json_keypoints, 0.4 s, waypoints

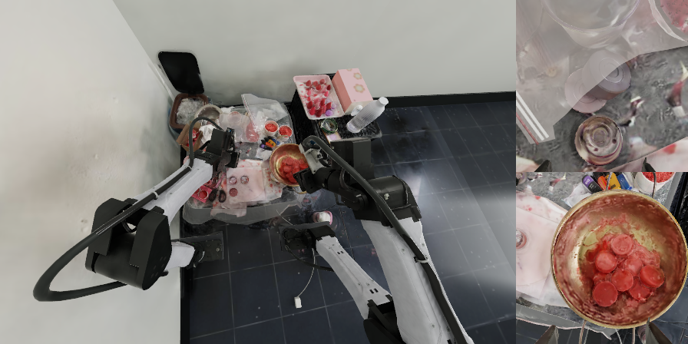R 233 -186 195, 45 17 -87, 35 -94 0, 60. L 379 73 40, 45 -16 -88, -35 -94 -1, 60. Camera 112 2 654, 28 -8 -96, -11 -99 5
{"right": {"points": [178.3, -206.7, 300.1, 219.0, -148.8, 195.3, 246.6, -223.4, 195.0]}, "left": {"points": [325.3, 92.2, 145.5, 364.9, 35.2, 39.8, 393.2, 109.9, 40.3]}}

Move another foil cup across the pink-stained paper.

{"right": {"points": [178.3, -206.8, 299.9, 218.9, -148.5, 195.2, 246.7, -223.7, 194.9]}, "left": {"points": [338.3, 88.5, 123.2, 378.1, 30.6, 18.0, 406.8, 105.4, 18.1]}}
